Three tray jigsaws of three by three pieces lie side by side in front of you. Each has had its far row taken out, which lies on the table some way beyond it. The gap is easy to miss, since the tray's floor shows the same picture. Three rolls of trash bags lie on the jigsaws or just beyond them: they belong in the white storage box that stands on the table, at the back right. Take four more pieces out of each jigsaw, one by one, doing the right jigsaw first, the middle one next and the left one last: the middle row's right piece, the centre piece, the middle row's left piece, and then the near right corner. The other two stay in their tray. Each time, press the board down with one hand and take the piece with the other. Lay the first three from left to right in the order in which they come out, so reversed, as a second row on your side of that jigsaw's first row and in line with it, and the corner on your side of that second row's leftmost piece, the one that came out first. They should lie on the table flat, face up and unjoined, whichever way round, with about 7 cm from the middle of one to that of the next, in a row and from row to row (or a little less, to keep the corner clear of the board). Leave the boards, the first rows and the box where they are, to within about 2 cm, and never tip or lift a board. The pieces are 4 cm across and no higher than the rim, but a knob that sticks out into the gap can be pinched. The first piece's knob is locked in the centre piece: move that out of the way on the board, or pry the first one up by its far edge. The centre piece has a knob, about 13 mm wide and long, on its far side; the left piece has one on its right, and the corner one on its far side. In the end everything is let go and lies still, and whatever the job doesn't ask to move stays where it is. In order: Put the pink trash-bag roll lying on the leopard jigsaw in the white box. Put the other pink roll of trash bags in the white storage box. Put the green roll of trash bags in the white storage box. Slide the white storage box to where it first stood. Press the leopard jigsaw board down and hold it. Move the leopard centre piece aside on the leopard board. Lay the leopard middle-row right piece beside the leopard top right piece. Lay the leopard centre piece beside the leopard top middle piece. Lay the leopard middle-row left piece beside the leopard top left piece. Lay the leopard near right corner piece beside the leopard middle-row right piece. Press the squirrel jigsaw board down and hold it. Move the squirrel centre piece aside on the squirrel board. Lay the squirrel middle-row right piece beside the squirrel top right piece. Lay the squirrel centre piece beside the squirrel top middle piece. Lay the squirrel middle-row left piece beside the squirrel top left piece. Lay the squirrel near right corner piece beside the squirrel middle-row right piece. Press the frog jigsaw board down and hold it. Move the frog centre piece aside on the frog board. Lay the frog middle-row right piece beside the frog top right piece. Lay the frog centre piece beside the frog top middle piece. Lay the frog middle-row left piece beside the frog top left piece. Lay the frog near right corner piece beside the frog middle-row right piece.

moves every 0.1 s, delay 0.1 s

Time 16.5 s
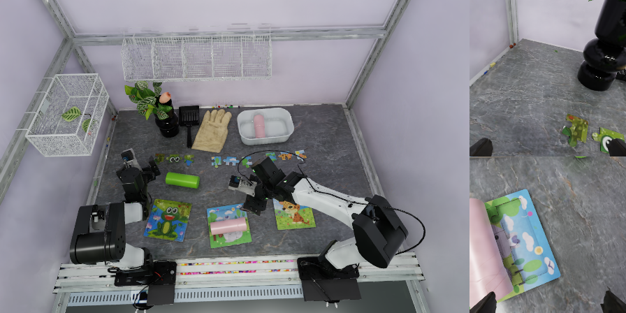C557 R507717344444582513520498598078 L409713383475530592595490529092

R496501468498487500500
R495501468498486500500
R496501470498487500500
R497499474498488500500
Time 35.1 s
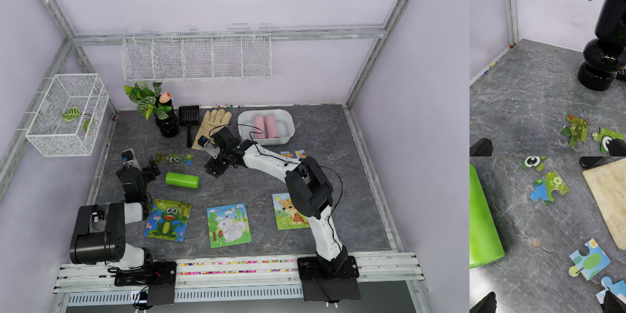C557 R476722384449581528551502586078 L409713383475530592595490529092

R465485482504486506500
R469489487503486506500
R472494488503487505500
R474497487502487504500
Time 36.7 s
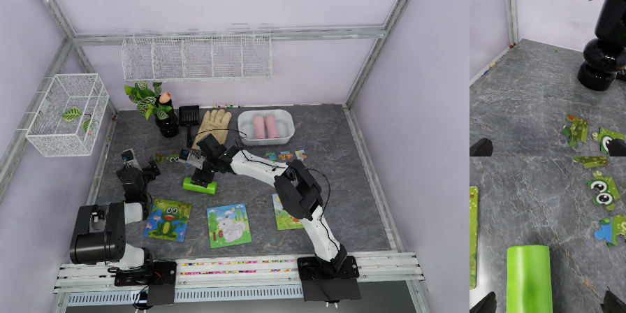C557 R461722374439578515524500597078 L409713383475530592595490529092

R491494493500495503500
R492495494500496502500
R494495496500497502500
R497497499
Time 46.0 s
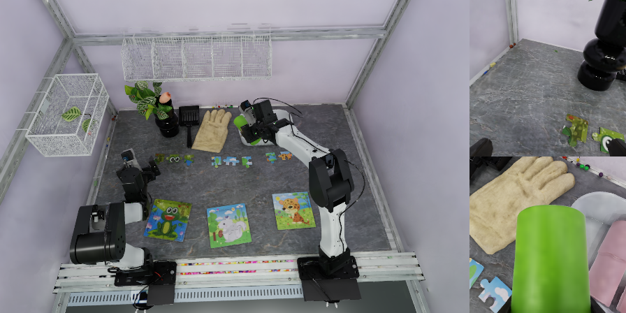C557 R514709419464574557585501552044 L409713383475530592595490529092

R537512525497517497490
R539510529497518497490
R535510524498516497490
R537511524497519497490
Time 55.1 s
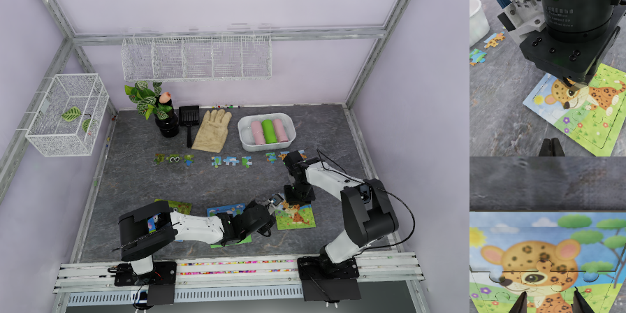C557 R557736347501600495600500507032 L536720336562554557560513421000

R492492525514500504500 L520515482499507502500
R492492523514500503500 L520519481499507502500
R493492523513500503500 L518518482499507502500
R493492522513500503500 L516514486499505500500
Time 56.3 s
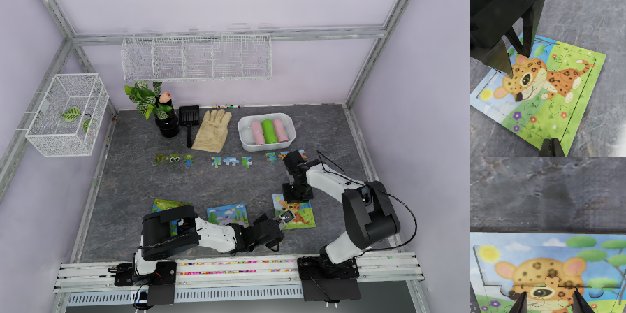C557 R555736351497600504600502508032 L543731328565557549552513416000

R500498504 L504507498
R501499502 L504504498
R500499502 L503504498
L503504498
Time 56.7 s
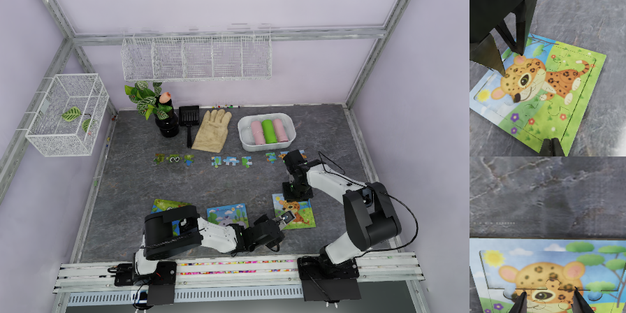C557 R555735353497600506600502508032 L544732328566557550552513416000

L503505498
L502504498
L502502498
L502499499
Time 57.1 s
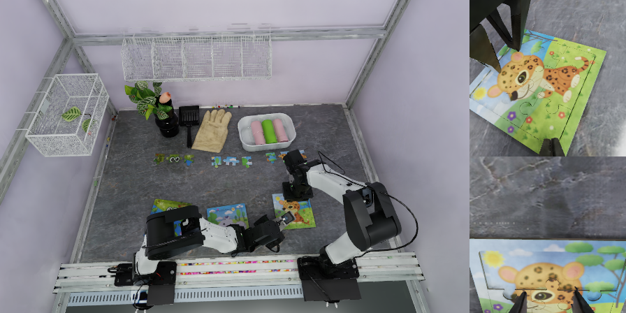C557 R555735353498600507600502508032 L544733328566557549552513415000

L502498500
L502498501
hold
hold
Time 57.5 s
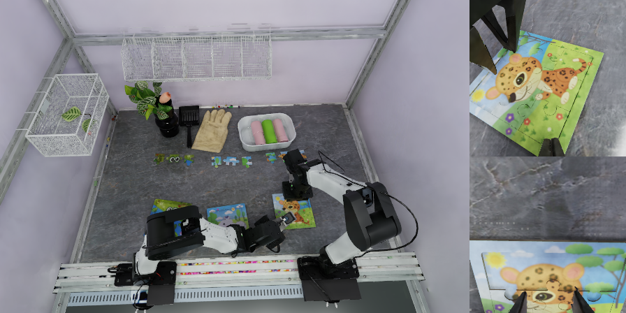C557 R555735353497600507600502508032 L544733327566557549551513415000

hold
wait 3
R500489499
R500477499
R498467506506501500534
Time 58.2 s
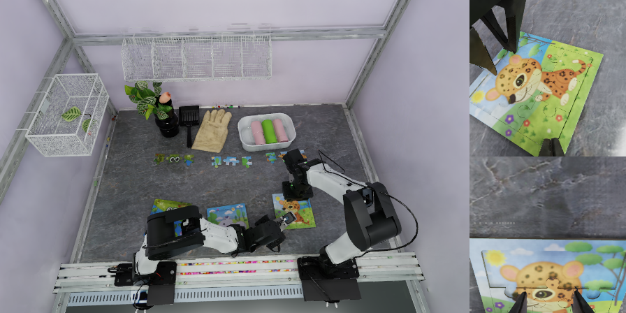C557 R555734353498600506600502508032 L545733327566557549551513415000

R497462512513501501534
R493473523516501501519
R491485534516501500500
R489494540515501500500
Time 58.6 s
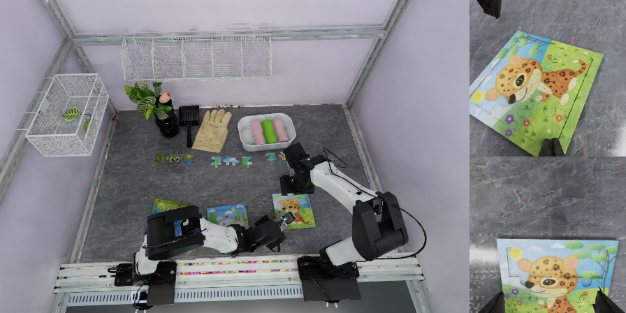C557 R553724357496598517600502508066 L545733327566557549551513415000

R487498546516502500500
R486499550518502500500
R486498550518501501500
R485496553519501501500
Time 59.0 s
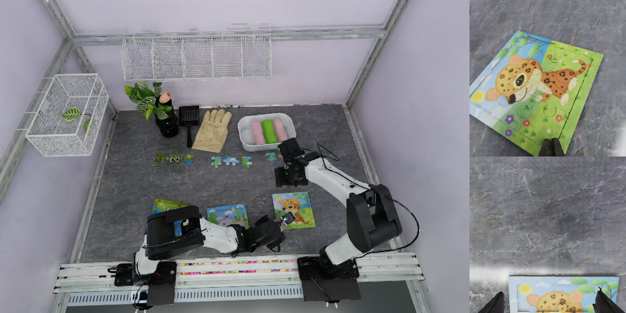C557 R549724368497596529600501508066 L545733327566557549551513415000

R485495555519501501500
R484494553519501501500
R484497553520501501500
R484500553520501501500
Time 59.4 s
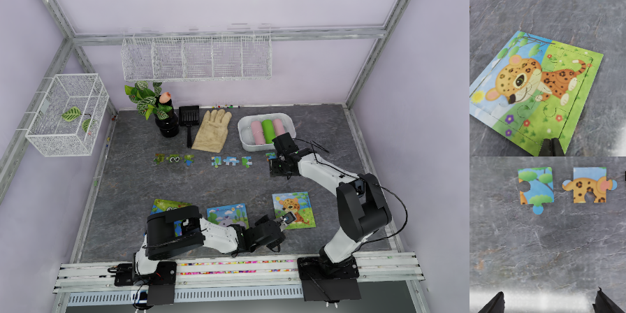C557 R545725381497591542600500507066 L545733327566557549551513415000

R485501553520501501500
R485505553521501501500
R485507553523501501500
R487505545521500501500
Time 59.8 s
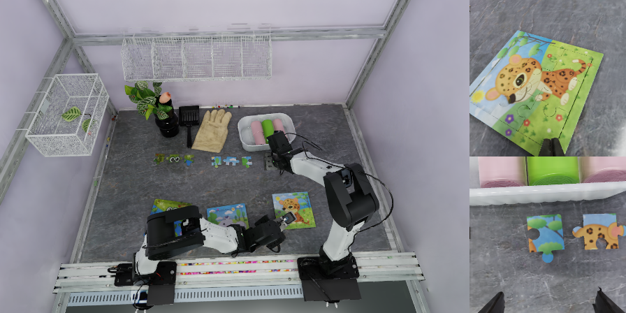C557 R540730395498583556600499506066 L545733327566557549551513415000

R489503538523500501500
R492501532525500501500
R495500529520500501500
R497500528514500500500
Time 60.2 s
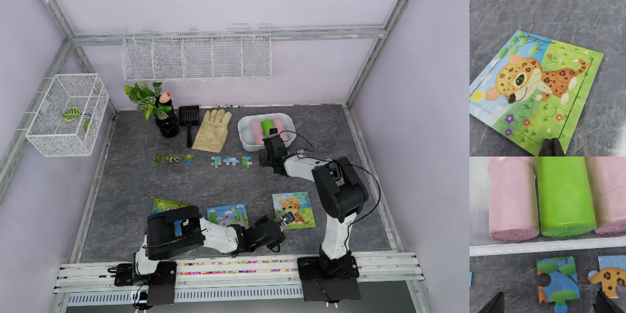C557 R537734404497572569600499506066 L545733327566557549551513415000

R498495530510500500500
R499490532508500501500
R499489533507500501500
R502493530506501501500
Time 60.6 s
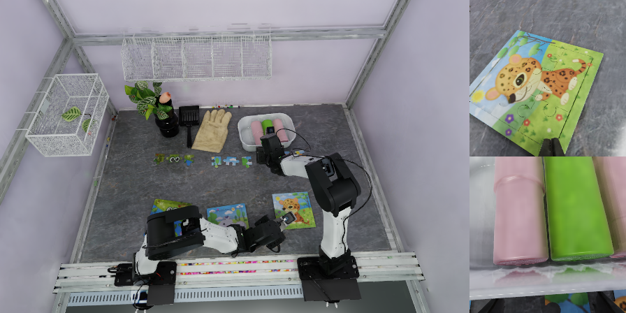C557 R535734409496569572600499507066 L545733327566557549551513415000

R504498522504501500500
R505499519503500500500
R505498517
R504497518503500500500
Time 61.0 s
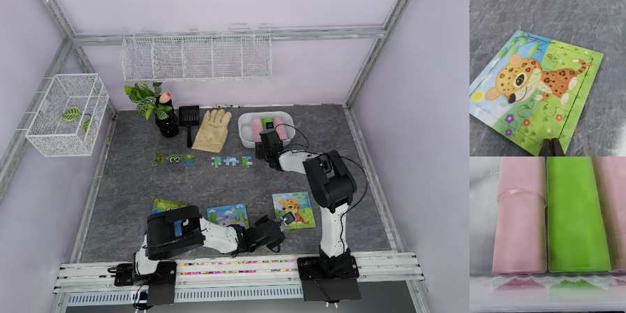C557 R534733414496568573600499506066 L545733327566557549551513415000

R503497517503500500500
R503497517503500501500
R503498517503500501500
R503498517503500501500
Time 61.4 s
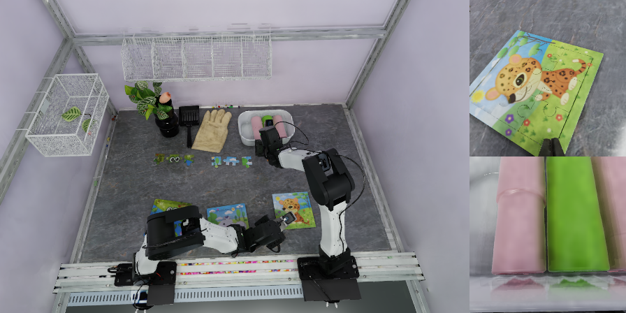C557 R534733418497568573600499506066 L545733327566557549551513415000

R503498514503499501500
R503498511503499501500
R503498509503499500500
R503498509503499500500
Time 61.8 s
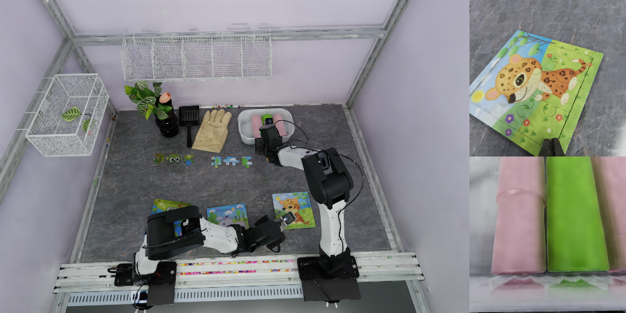C557 R534733419497568573600499506066 L545733327566557549551513415000

R503498509503500501500
R503498509503500501500
R503498508503500501500
R501497507503500501500
R500496506503500501500
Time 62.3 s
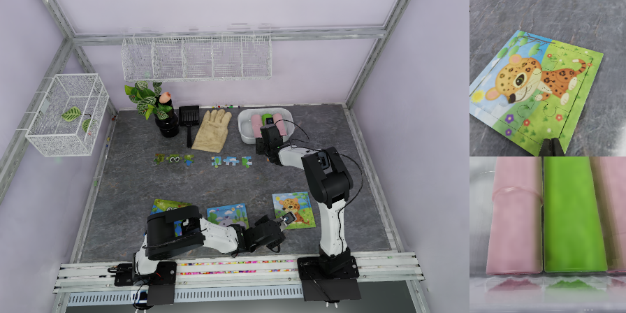C557 R535734420497568573600499506066 L545733327566557549551513415000

R499496504
R499496503
R499496502
R499497501
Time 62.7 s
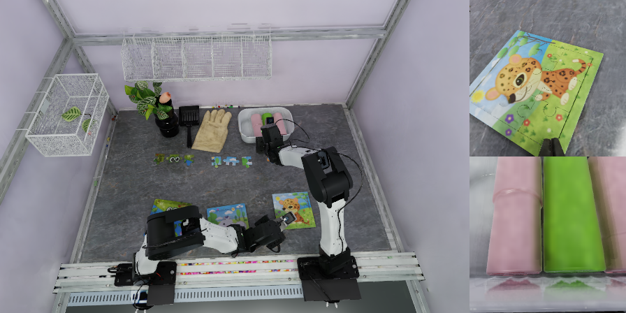C557 R535733421496567574600499506066 L545733327566557549551513415000

R499498501
R500498500
hold
R500499494
R500499488
R501497476
R502496464
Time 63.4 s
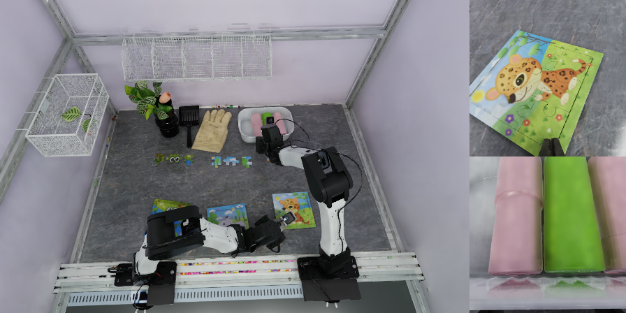C557 R535733421496566575600500506066 L545733327566557549551513415000

R506490461493500499466
R504483465488500500466
R507483461484500500481
R511490450481500499500
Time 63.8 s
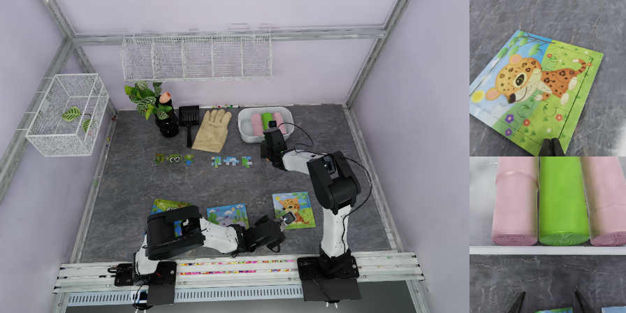C557 R537730413496569573600500506033 L545733327566557549551513415000

R514494442480500499500
R512502449482500498500
R514509444481500498500
R516513440479499498500
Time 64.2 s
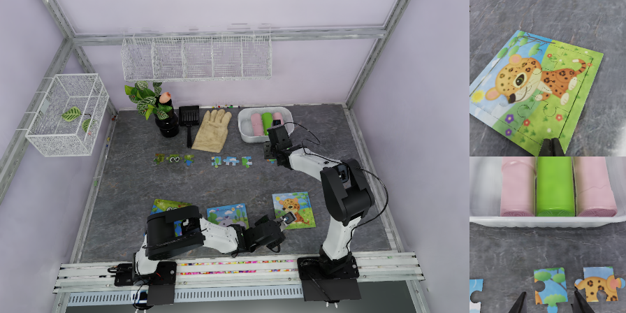C557 R539723404495575566600501507032 L545733327566557549551513415000

R519513433477499498500
R514508446482500498500
R514509446482500498500
R516513441481500498500
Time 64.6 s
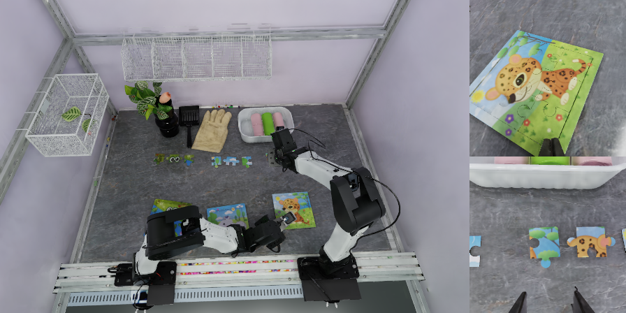C557 R542722393495582556600501508032 L545733327566557549551513415000

R519515432478500498500
R516512444482500498500
R516511445482500498500
R517514441480500498500
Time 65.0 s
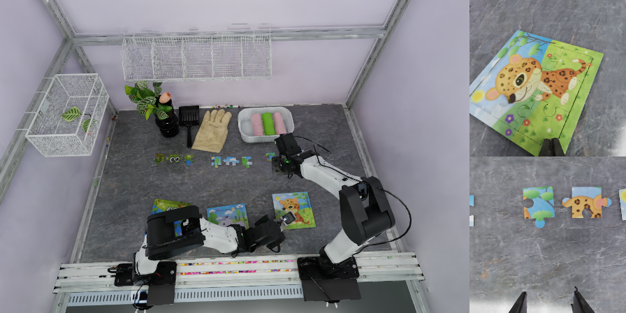C557 R545722382494588547600502509032 L545733327566557549551513415000

R521517433478501498500
R518514443481501498500
R517516444480501498500
R516518446480500498500
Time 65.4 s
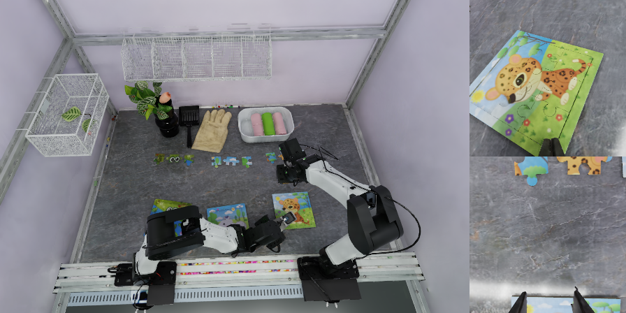C557 R549724370495593536600502509032 L545733327566557549551513415000

R517520444479500498500
R515516450481500497500
R513516456481500497500
R511517460480500498500
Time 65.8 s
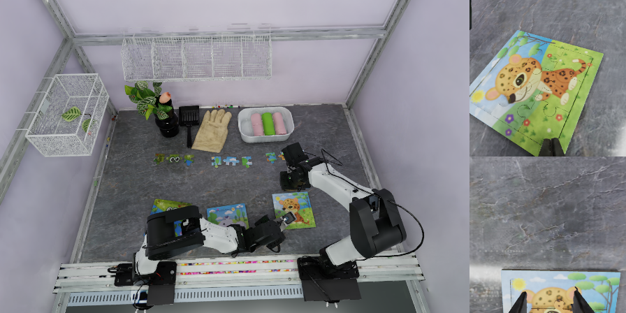C557 R552727363495596526600502508032 L545733327566557549551513415000

R511518462480500498500
R510518465481500497500
R508517469484499497500
R506516473487499498500
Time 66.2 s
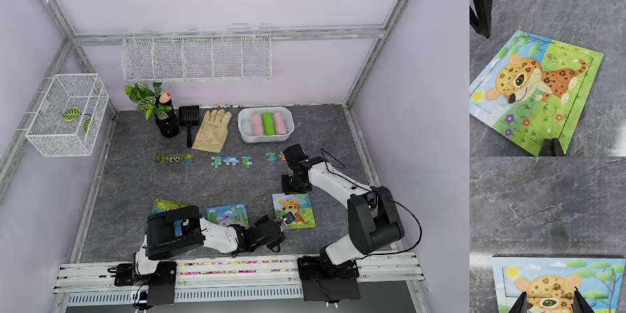C557 R553730359496599516600503507032 L545733327566557549551513415000

R506515476489499498500
R506515476490499498500
R507515477490499498500
R507516476490499497500
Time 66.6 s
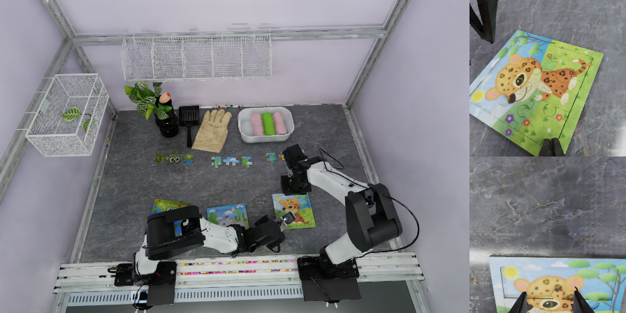C557 R553731359496599515600503507032 L545733327566557549551513415000

R507515476490499497500
R507514475490499497500
R507512475490499497500
R507512474490499497500
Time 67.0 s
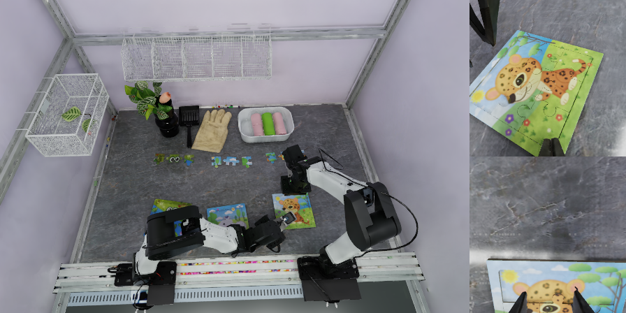C557 R553732359495599515600503507032 L545733327566557549551513415000

R507511474490499497500
R506509477491499498500
R504505484494500498500
R502502490496500499500
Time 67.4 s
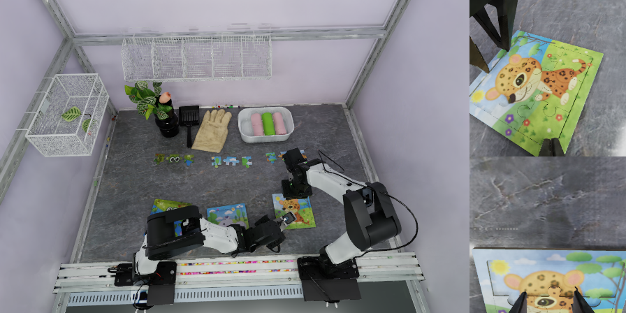C557 R555735354497600509600502508032 L545733327566557549551513415000

R501501494
R501500498
hold
hold
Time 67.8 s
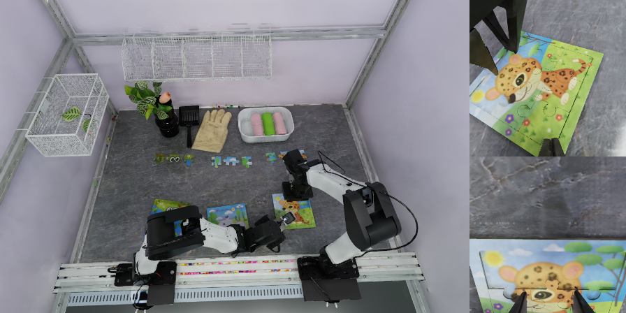C557 R555735353498600506600501508032 L545733327566557549551513415000

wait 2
R499500502 L499500497
R498500504 L499500495
R498502503 L498503495
R498504503499501500500 L497505496
R499506502498501500500 L496508498500499502500
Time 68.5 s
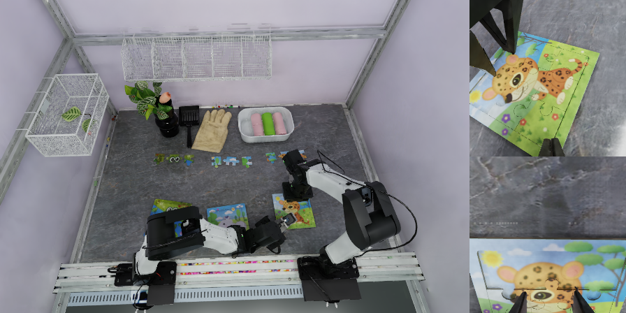C557 R555736352499600505600501508032 L545733326567557548550513415000

R500508501498501499500 L495512500
R499507501498501499500 L494515500500499503500
R499506502498501499500 L494515500500499503500
R500504503 L495510500
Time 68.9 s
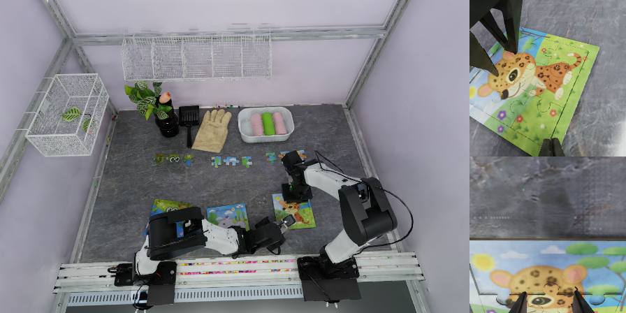C557 R555738351500600501600500507032 L545735326566558548550514414000

R499502504 L495509500500499502500
R499500504 L495509500
R498499505 L495511500
R499499505 L495513500
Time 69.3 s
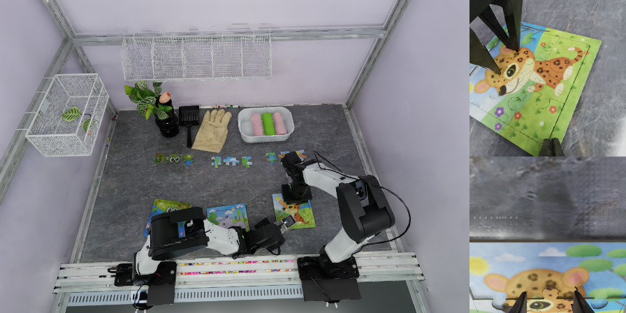C557 R556739351501600499600499507032 L544737326565559547550514414000

R499499504 L495511500
R499499504 L495508500
R499499504 L494508500
R499499503 L494508500
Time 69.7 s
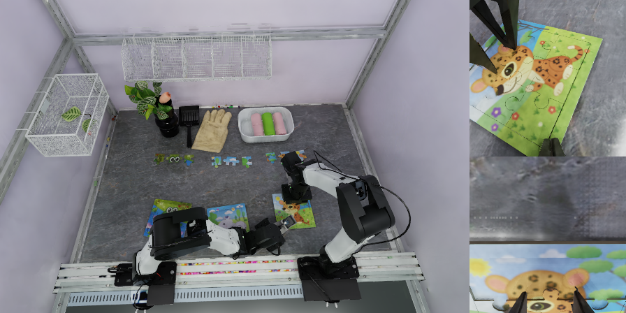C557 R555739351500600500600500507032 L545738326566559548550514414000

R499499503 L494508500
R500499502 L494508500500499503500
R500499502 L494508500500499503500
R499499502 L494508500499499504500
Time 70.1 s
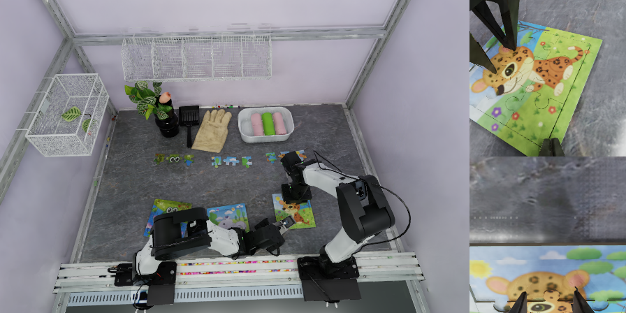C557 R555739351500600500600500506032 L545738326566558548550514415000

R499499502 L494508500499499504500
R499499502 L494508500499500504500
L495507500499500504500
L495507499499500504500
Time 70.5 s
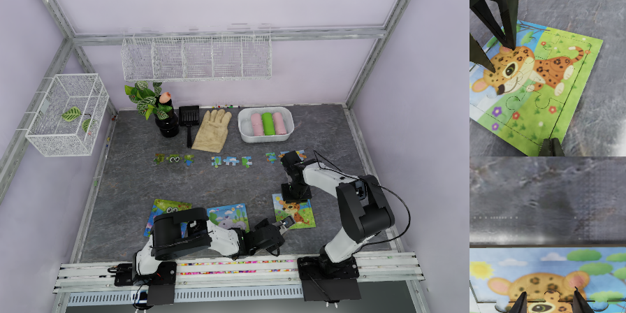C557 R555739352500600501600500506032 L545738326566557549551513415000

L495507498499500504500
L496506499500500503500
L496506499500500503500
L496506499500500503500
L496506499500500503500
L496506500
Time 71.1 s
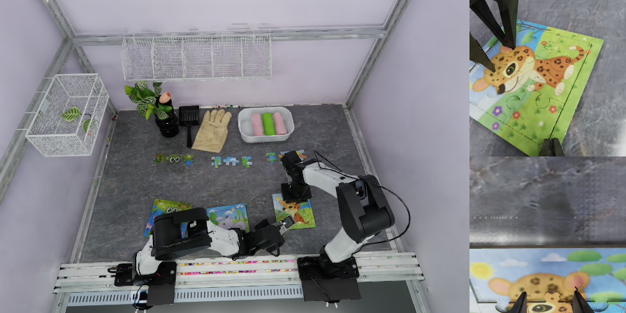C557 R555739352500600501600500506032 L544738326566557549551514415000

R501501499 L496506499
R501502499499500500500 L497506499
R502505498498500499500 L497506499
R502507497497500499500 L497506499
R502507497497500499500 L497506499
